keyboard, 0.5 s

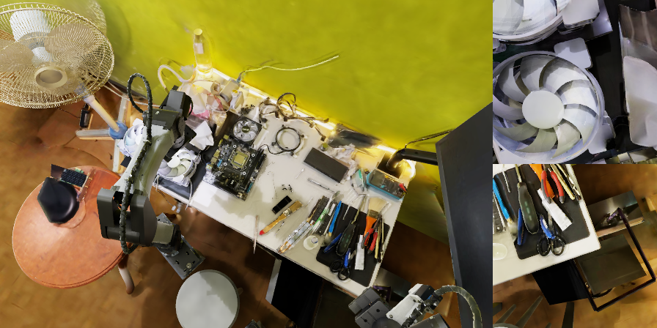R 288 707 -61, 33 88 33, 68 2 -73, 93. L -223 872 395, -19 96 19, 66 -2 75, 78. Camera 1020, 0 93 36, 100 0 0

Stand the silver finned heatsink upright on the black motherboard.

L> d53 r15 s30 k1 e13
